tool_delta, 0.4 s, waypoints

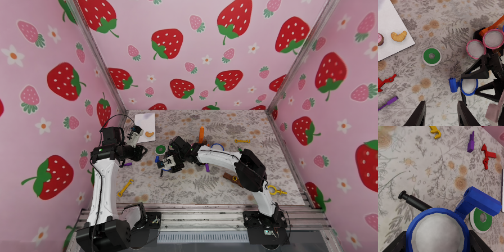R -124 792 371, -65 76 4, -37 -36 86, 69. L -235 655 384, 34 77 54, 91 -13 -38, 39. Camera 886, -1 78 63, 100 1 0

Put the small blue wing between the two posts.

R527513443488484478459 L491519485486536486501
